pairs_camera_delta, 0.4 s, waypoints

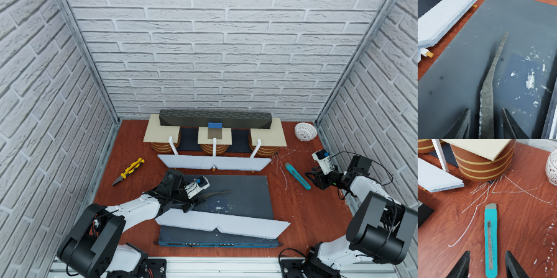R 434 141 903, -40 -9 91, 86 -37 34, 41. L -33 235 871, 69 18 70, 40 71 -57, 38. Camera 890, 1 -63 -78

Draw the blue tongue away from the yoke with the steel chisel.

R: position x=+0 y=+0 z=+0 rotation rx=-0.1 ry=+0.0 rz=+0.0 grip=+1 | L: position x=+5 y=+5 z=+7 rotation rx=-0.7 ry=+0.1 rz=+0.1 grip=-1
